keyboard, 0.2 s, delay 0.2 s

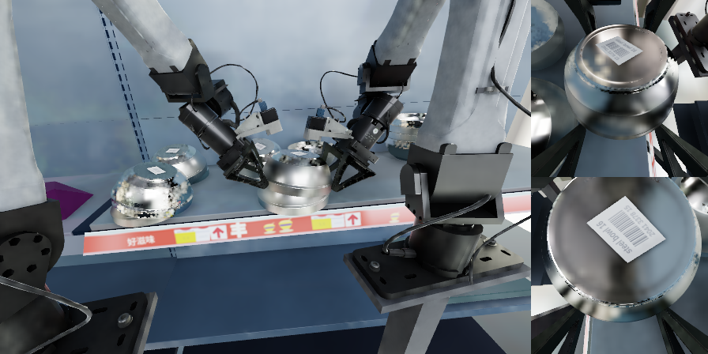R 128 203 430, -60 79 -12, -7 10 99, 92. L -18 186 423, 68 74 -3, 6 -10 -99, 91. Camera 244, -2 41 91, 100 5 0

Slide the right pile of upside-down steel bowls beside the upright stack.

R> r1 s1 L> f1
